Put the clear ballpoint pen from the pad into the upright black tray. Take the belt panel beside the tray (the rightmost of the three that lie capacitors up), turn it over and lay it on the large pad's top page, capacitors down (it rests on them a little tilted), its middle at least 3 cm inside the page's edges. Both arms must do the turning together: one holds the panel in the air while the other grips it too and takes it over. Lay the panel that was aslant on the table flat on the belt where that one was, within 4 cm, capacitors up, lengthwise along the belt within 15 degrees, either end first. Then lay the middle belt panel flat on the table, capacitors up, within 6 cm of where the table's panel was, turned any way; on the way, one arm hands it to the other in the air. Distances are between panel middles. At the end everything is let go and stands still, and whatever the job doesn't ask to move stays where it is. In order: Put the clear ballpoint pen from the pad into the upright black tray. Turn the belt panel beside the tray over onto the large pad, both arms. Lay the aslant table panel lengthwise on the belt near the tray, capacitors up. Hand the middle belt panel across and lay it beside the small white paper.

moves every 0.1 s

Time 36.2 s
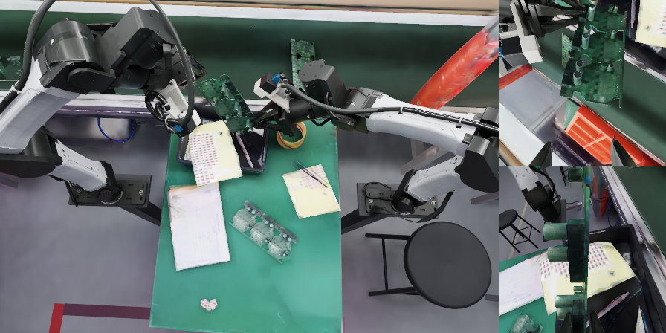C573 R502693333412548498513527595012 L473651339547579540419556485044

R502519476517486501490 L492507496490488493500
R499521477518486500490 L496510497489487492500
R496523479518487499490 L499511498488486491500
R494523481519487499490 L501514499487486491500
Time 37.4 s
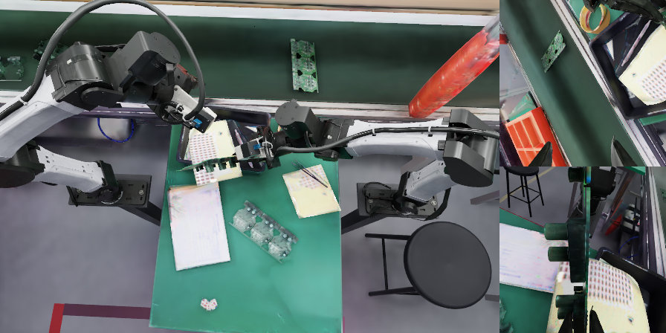C573 R490701313412545487472472592012 L474664338551579534449559437044

R485504485522489505490 L503517499486485491500
R484503485522489505490 L503517499486486491500
R484504485522489505490 L503517499486486491500
R484506485522489505490 L503517499486486492500
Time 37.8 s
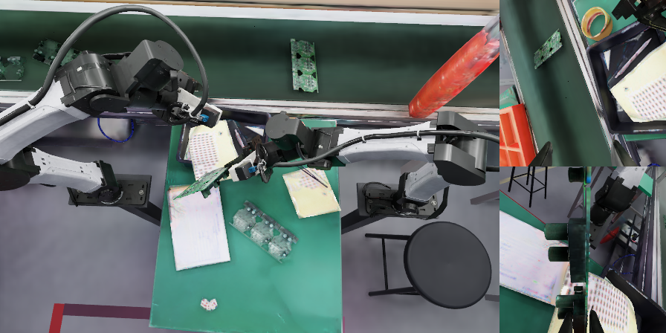C573 R486702307412544484463456582012 L475669337552579532462555426044

R484507485521489505490 L503517499486486492500
R484509485521489505490 L504517499486485491500
R485509485521490505490 L503517499486485491500
R486512485522490504490 L503517499486485491500
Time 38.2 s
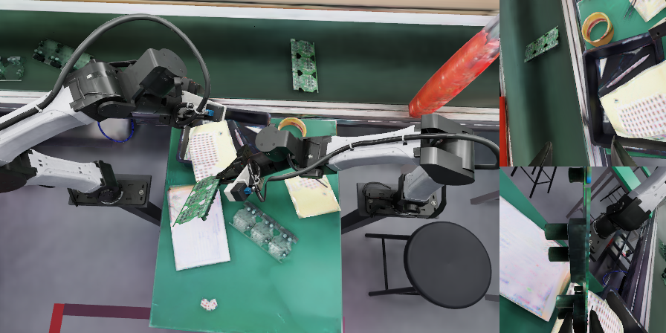C573 R481704301412544482456439566012 L476675337554578530477548415044

R486514486522490504490 L503517499486486492500
R486517487522490503490 L503517499486486492500
R486519488522491503490 L503517500486486492500
R487519488522491503490 L502516500486486491500
